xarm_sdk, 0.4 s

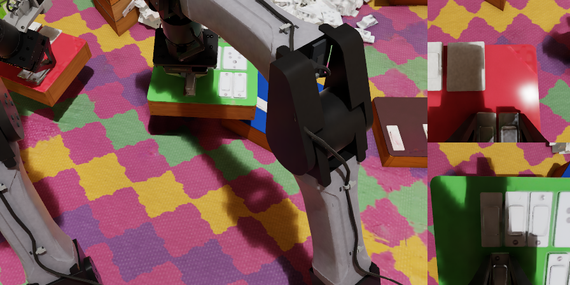R 381 45 156, 28 -2 -96, -3 -100 2, 21. L 430 337 134, 43 -19 -88, -38 -93 1, 46. Camera -124 -3 710, 54 1 -84, 1 -100 0
right.set_servo_cartesian([380.8, 44.8, 156.4, 179.0, -16.4, -1.6])
right.set_gripper_position(191)
left.set_servo_cartesian([429.8, 336.9, 133.6, 179.3, -28.2, -21.8])
left.set_gripper_position(426)

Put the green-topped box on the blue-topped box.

right.set_servo_cartesian([388.2, -29.7, 156.2, 178.8, -17.3, -15.9])
right.set_gripper_position(0)
left.set_servo_cartesian([429.8, 336.8, 133.6, 179.2, -28.2, -21.8])
left.set_gripper_position(12)
